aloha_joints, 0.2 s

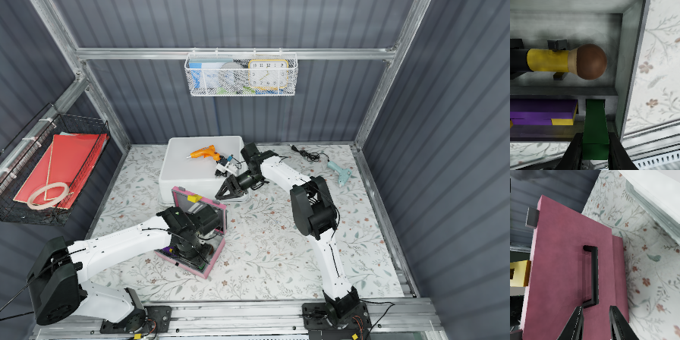R joints 29 131 110 -53 -64 -3, 349 60 145, -33 85 -41, 46 -23 -86, 23. L joints -50 83 57 -65 -1 -26, 149 125 86, 0 0 -100, -41 -91 0, 21. Camera -133 -60 867, 64 0 -77, -2 -100 -1
[-0.871, 1.450, 0.995, -1.128, -0.014, -0.448, 0.23, 0.502, 2.294, 1.913, -0.926, -1.123, -0.053, 0.26]

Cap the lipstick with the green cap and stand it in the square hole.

[-0.869, 1.453, 0.982, -1.112, -0.012, -0.443, 0.00, 0.502, 2.294, 1.913, -0.926, -1.123, -0.053, 0.24]
